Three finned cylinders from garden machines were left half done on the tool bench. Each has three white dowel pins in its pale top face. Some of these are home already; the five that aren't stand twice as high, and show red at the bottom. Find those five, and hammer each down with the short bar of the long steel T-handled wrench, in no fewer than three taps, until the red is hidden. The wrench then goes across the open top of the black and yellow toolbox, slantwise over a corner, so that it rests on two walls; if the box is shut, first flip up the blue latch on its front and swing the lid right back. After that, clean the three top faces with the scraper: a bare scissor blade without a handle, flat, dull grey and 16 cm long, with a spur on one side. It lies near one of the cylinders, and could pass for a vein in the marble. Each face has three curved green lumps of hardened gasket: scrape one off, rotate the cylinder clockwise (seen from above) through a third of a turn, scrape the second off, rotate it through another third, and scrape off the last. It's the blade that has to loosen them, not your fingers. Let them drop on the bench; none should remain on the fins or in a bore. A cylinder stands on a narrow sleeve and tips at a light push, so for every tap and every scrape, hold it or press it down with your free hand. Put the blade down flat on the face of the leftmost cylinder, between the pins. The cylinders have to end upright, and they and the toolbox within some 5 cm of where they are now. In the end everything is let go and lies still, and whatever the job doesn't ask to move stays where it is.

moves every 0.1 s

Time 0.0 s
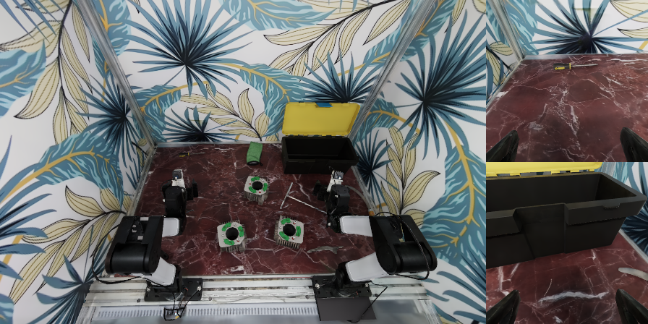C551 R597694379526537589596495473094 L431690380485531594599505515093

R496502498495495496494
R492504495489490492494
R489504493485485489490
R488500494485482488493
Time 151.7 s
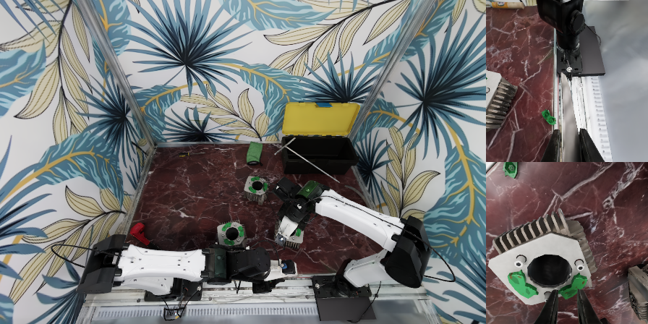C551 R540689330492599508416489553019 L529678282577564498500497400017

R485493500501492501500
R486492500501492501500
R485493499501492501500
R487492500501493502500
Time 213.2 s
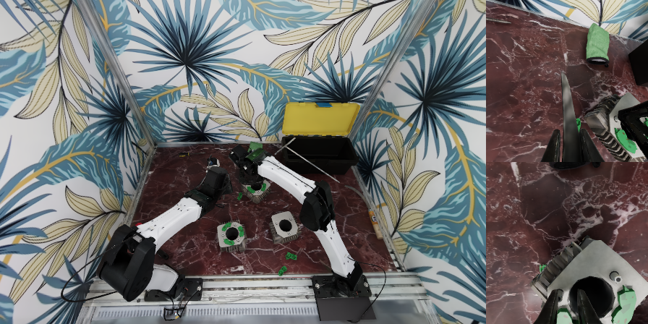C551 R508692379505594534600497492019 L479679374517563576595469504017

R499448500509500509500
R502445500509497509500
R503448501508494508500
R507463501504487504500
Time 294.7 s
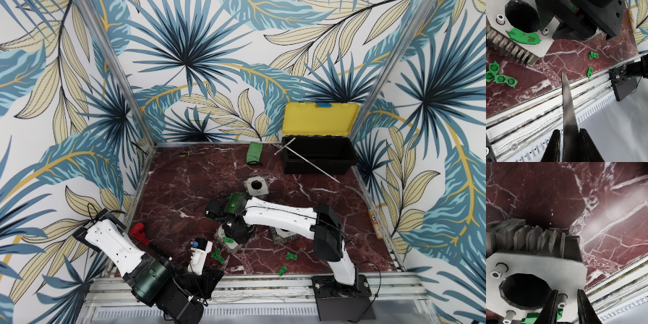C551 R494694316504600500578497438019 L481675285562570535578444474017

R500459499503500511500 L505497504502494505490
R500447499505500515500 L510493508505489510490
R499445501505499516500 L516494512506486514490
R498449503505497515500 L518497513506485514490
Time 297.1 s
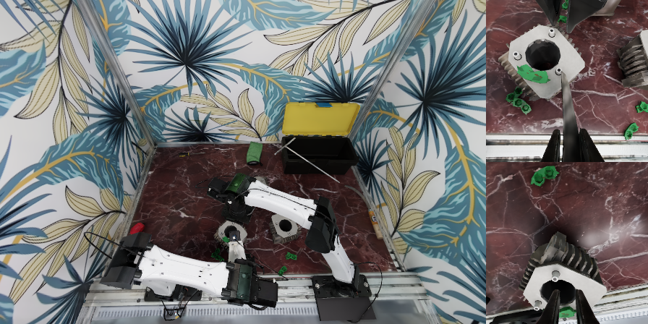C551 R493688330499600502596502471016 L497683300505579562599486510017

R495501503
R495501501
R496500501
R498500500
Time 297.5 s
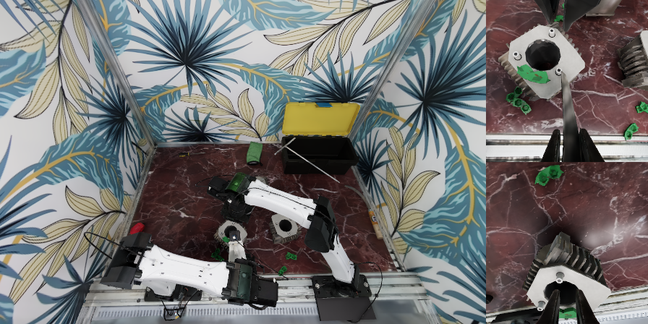C551 R491688331497600501596503471016 L497683300505579562598486510017

hold
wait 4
R499502500
R497505500500500499500
R496507501
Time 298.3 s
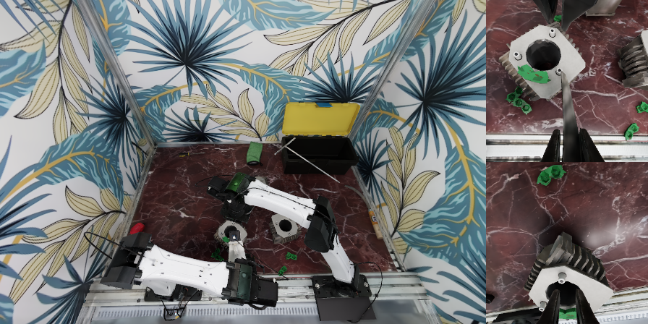C551 R491689331497600501596503471016 L497683300505579562599486510017

R494508501500499499500
R494505502
R495501502
R496499502
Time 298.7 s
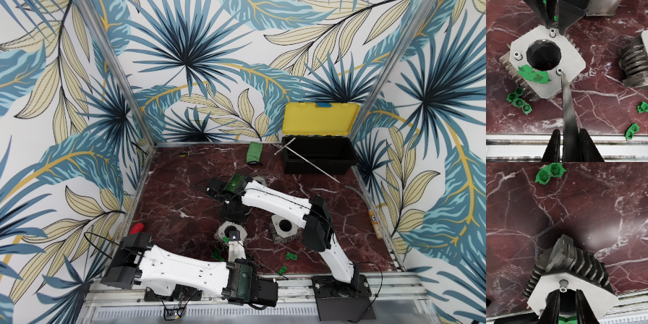C551 R490691331498600501596502471016 L497683300505579562599487510017

R497498501
R497499501
R498500501
hold
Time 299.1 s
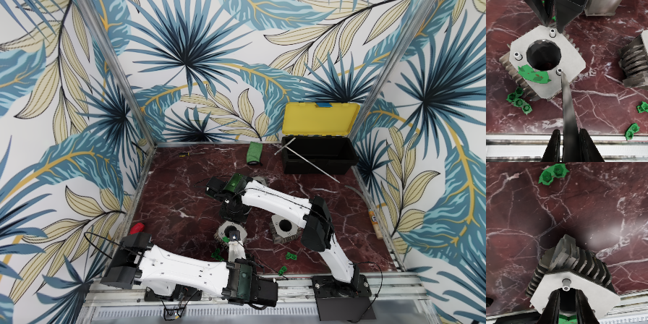C551 R490691332497600501596503472016 L497683300504579562599487510017

hold
hold
R500506500499500498500 L496500502
R500512500499500496500 L493499503499499499490
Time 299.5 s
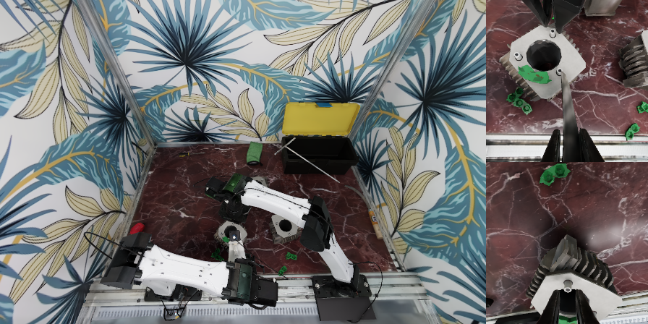C551 R489691332497600501596503472016 L497683300504579562599487510017

R501515499498500496500 L493505503500499503490
R503513498498500496500 L494510501500499505490
R504508498499500497500 L495515500501500508490
R504506498499500497500 L496516500501500508490
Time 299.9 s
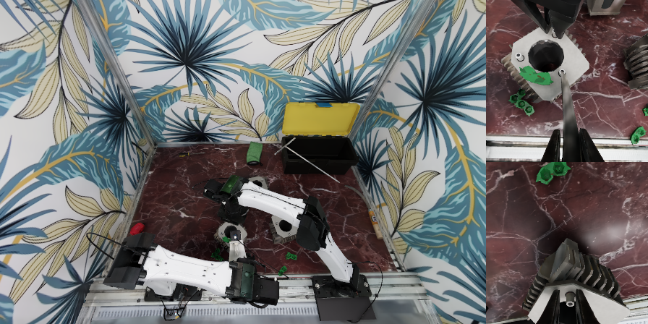C551 R489695332500600500596500472016 L496685301501579562599491511017

R503505498 L496515500501500507490
R503505498 L496512500501500506490
R503504498 L496512500501500506490
R503504498 L496513500501500507490
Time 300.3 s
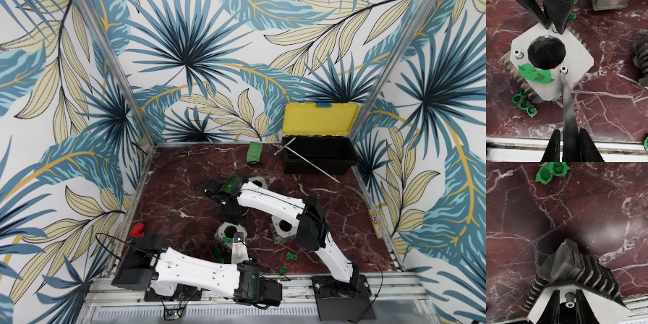C551 R489695332500600500596500472016 L496688300496578562599496511017

R504504498 L496510500500500505490
R504504498 L496507500500500503490
R503504498 L497503501
R503504498 L497503501
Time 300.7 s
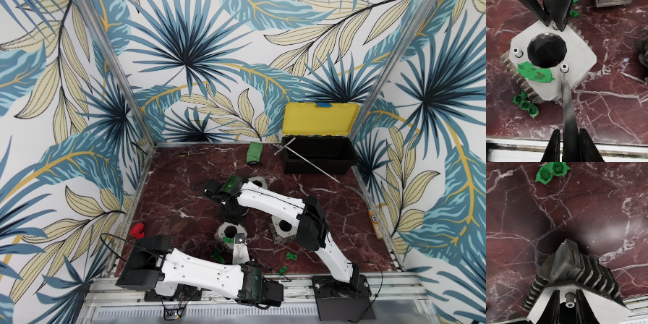C551 R489695332500600500596500472016 L496690300494578562599500511017

R503504498 L497503500
R503504499 L497503500
R503504499 L497503500
R503504499 L497503500
R503504499 L499502500
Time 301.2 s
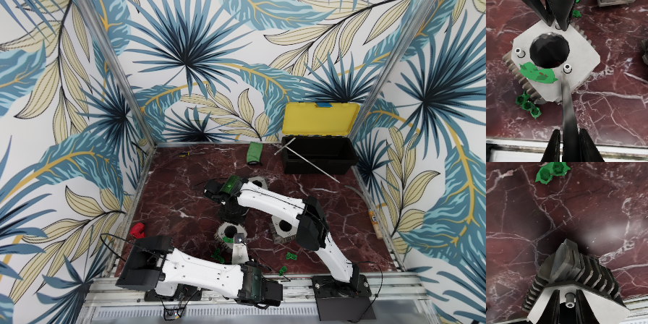C551 R489695332500600500596500472016 L495690301492578563599501511017

R503504498
R503504499
R503504499499501498484 L500499500
R503504499499501498484 L500498500500500498490
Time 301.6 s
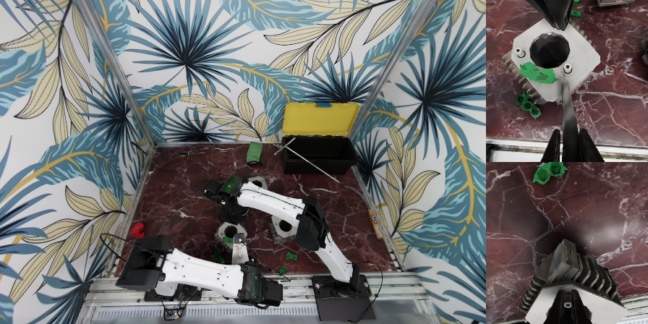C551 R489695332501600500596499472007 L495690301493578563599501511017

R501504499499500499493
R501504499499500499493
R501504499499500499493
R501504499
R501504499
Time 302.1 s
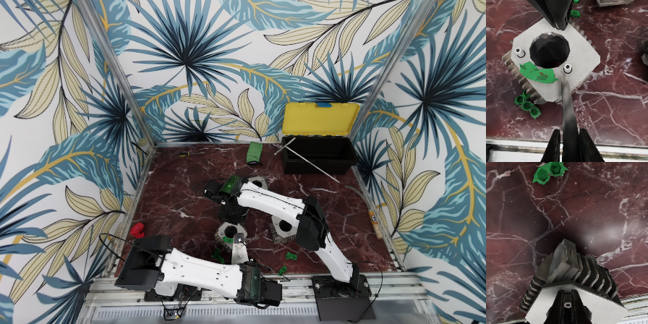C551 R489695332501600500596499472007 L495690301493578562599500511017

R501503499
R501503499
R501504499
R501504499
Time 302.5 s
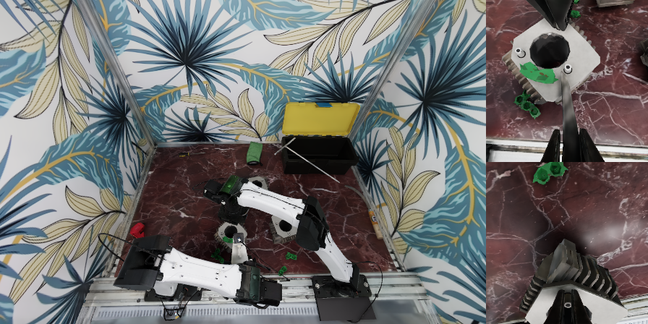C551 R489695332501600500596499472007 L495690301494578562599500511017

R501504499
R501503499
R501504499 L501499499
R501504499 L501499498
R501504499 L493497500500499499490
R501504499 L485496503500499497490
R501504499 L478496503500499497490
R501504499 L476498503499500497490
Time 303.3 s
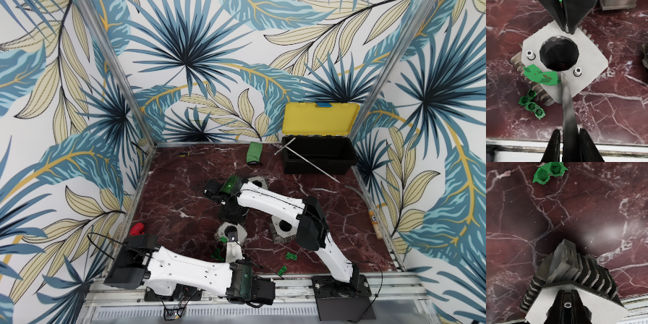C551 R489695332501600500596499472007 L491689301497578562599495511017

R501504499 L475500501500501498490
R501504499 L475501500500501498490
R501504499 L476501499500502496490
R501504499 L477500499499503495490
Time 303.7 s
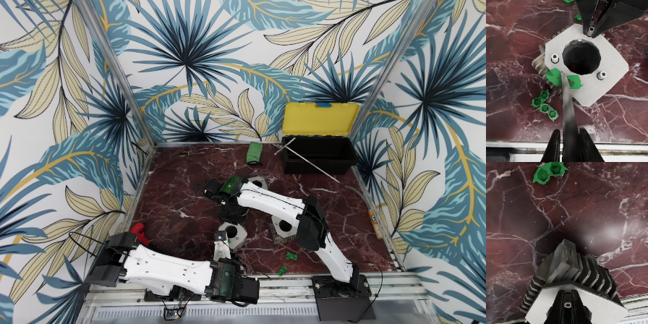C551 R489695332501600500596499472007 L483688301502579562599490510017

R501504499 L477500498499503493490
R501504499 L478500497499504492490
R501504499 L485501497499504495490
R501504499 L492495498499502493490
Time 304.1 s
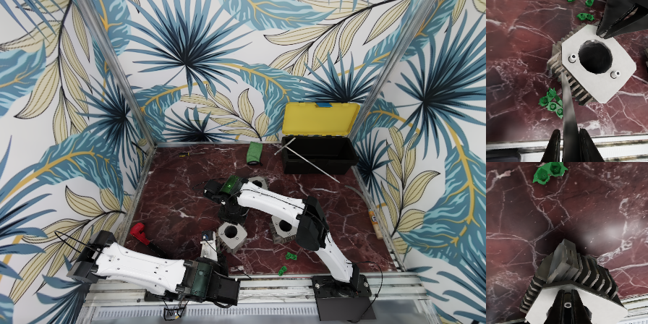C551 R489695332501600500596499472007 L477687301513579560598479506017

R501503499 L498491499499500492490
R501504499 L499490499498500490490
R501504499 L499493500499500493490
R501504499 L499494500499500495490
